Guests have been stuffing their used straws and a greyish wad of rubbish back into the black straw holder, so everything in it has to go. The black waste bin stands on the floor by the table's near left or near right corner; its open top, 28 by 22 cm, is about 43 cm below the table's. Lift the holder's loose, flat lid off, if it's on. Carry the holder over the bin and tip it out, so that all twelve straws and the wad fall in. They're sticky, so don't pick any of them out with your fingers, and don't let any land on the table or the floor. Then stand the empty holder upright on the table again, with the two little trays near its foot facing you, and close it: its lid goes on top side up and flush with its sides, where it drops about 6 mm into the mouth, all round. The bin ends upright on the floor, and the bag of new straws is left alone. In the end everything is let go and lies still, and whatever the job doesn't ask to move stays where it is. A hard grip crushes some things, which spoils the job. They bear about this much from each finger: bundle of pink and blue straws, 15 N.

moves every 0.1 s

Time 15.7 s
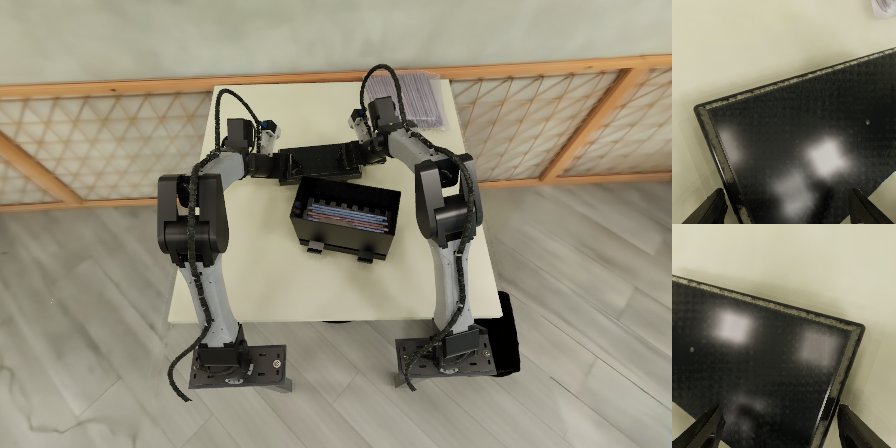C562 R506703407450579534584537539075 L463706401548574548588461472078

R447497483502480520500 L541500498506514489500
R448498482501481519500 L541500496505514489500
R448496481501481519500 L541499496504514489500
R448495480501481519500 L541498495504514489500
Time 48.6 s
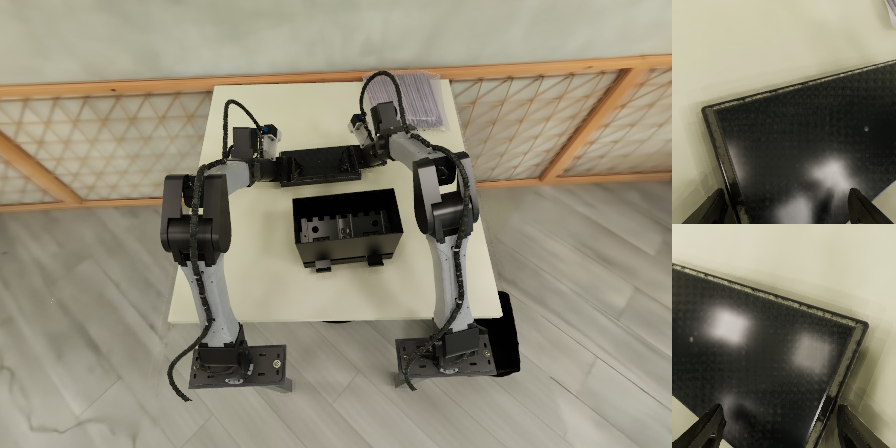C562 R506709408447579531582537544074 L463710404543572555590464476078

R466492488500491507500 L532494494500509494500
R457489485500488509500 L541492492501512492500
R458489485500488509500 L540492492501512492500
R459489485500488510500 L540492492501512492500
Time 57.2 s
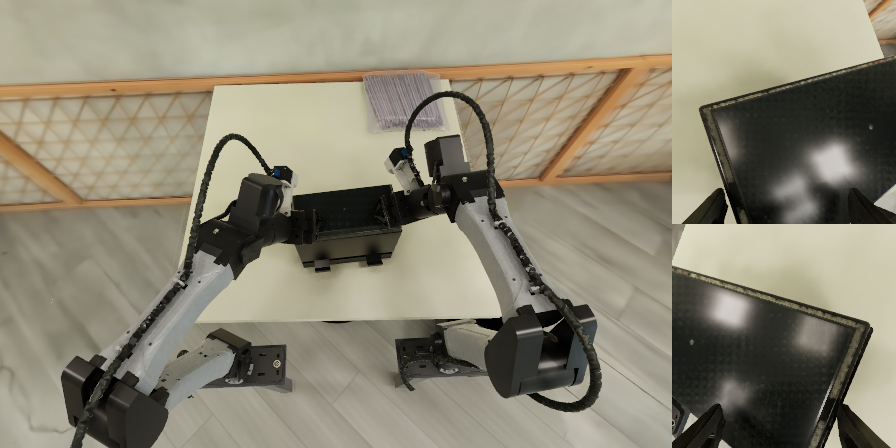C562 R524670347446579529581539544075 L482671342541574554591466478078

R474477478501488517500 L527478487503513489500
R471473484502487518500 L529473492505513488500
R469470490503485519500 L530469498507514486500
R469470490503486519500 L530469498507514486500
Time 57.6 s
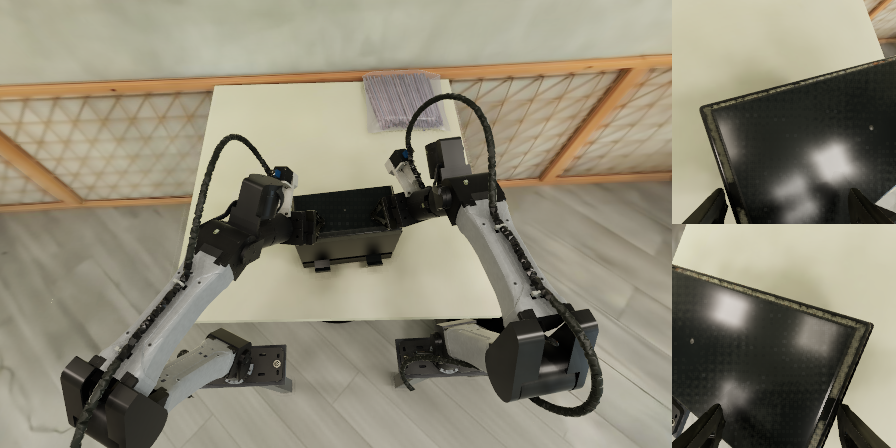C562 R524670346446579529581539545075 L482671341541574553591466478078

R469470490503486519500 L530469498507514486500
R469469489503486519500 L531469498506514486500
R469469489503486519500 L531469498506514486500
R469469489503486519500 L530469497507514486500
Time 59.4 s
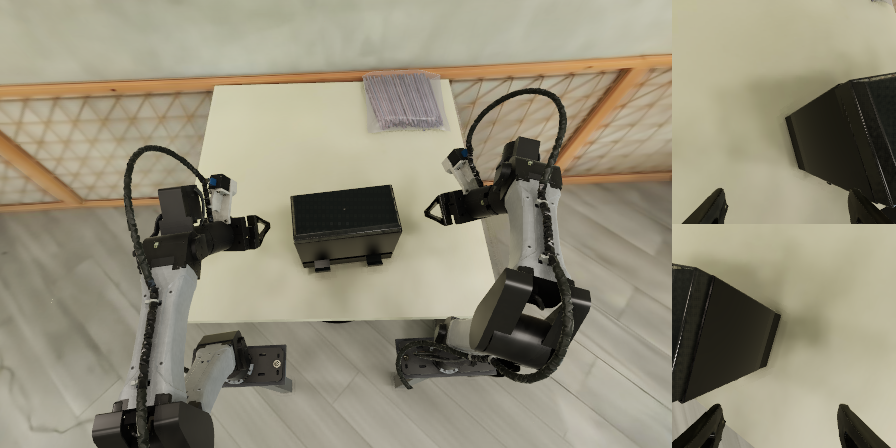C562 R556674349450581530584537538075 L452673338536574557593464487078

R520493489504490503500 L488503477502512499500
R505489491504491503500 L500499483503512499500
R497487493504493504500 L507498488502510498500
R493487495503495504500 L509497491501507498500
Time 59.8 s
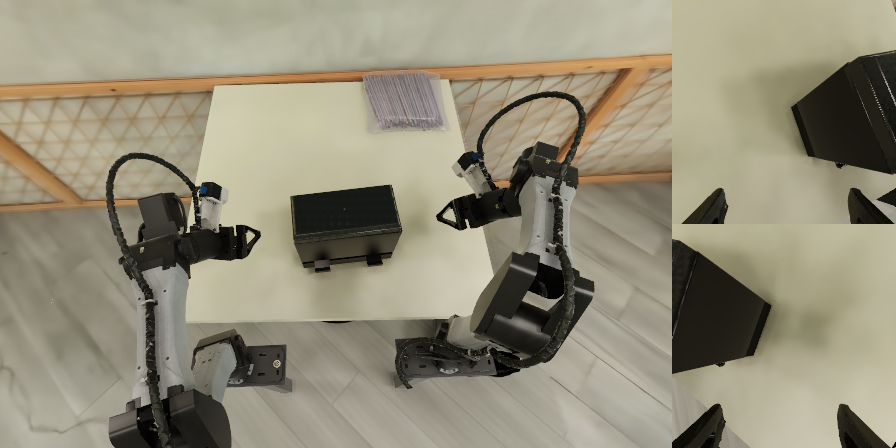C562 R560675348449581529582535545075 L449674335540573555592465480078

R494488496502497504500 L507497492501505498500
R494488496502498504500 L506497493501504498500
R494488496501499505500 L506497493501503498500
R495489497501500504500 L505497494
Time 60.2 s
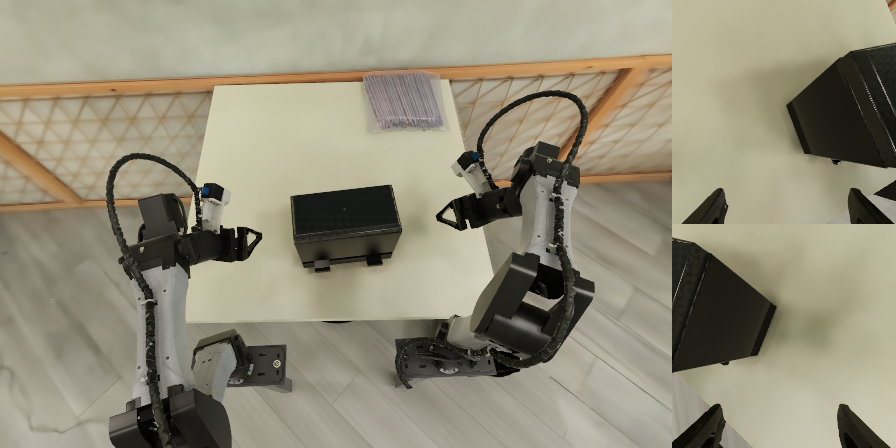C562 R559673347447580529580537547075 L450674334542572554591464477078

R497492497 L503497496
R498495498 L501498497
R499497498
R500498500
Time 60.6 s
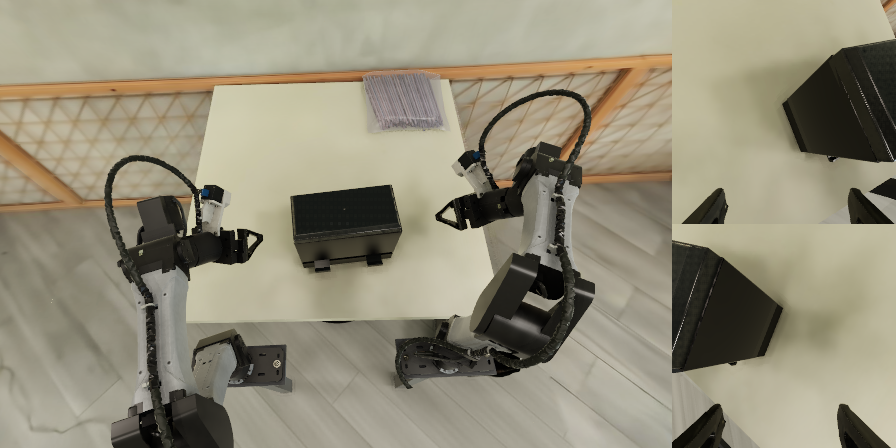C562 R559672347445578529579539547075 L450673333543572555590463477078

hold
hold
hold
hold
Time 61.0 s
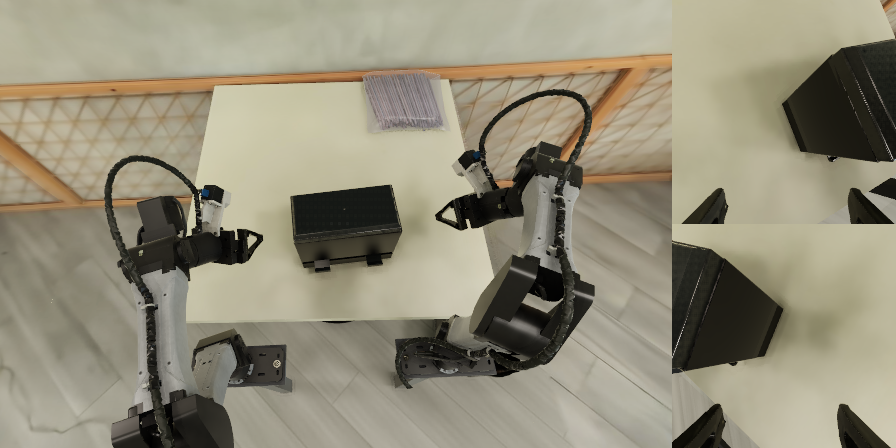C562 R558672346445578529580538547075 L450673333543572555590463476078

hold
hold
hold
hold
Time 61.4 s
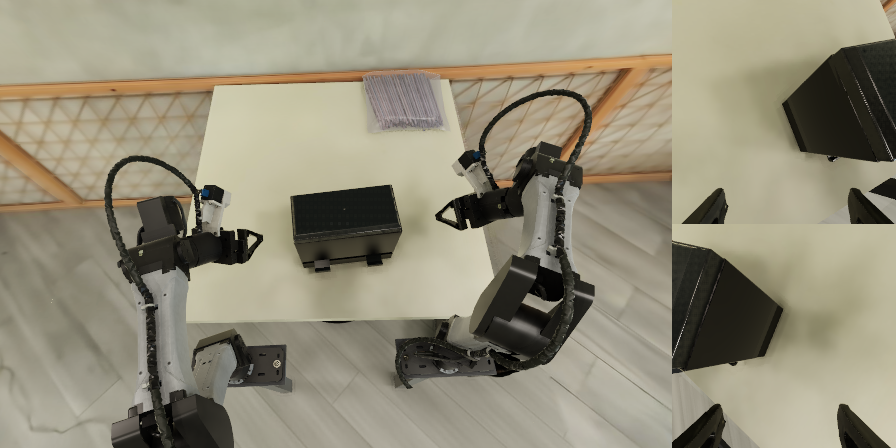C562 R558672346445578529580538547075 L450673333543572555590463476078

hold
hold
hold
hold
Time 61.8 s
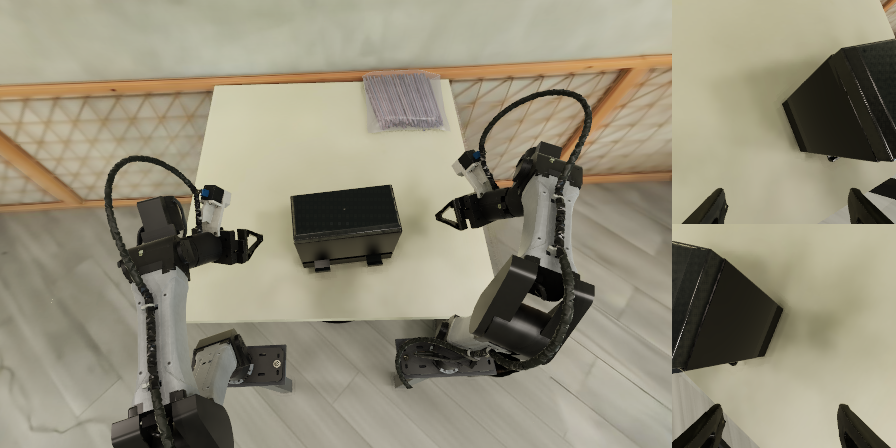C562 R558672346445578529580538547075 L450673333543572555590463476078

hold
hold
hold
hold
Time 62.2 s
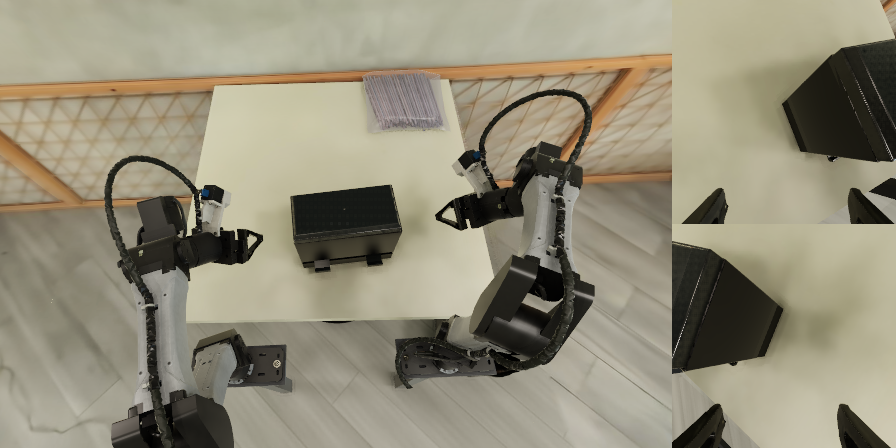C562 R558672346445578529580538547075 L450673333543572555590463476078

done
